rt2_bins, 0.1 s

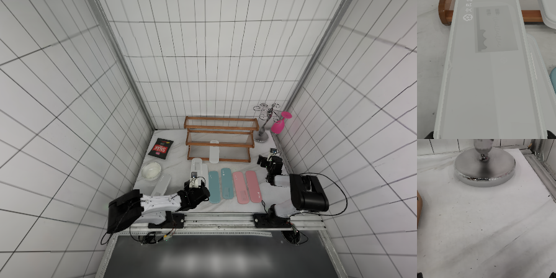R 381 -360 90, 89 -17 -41, -20 -98 -1, 93. L 208 145 76, 84 -1 -54, -2 -100 -1, 72. Camera -127 61 889, 65 0 -76, 0 -100 0

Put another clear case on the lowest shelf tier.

0 128 128 128 128 128 128 0 129 127 129 128 128 127 118
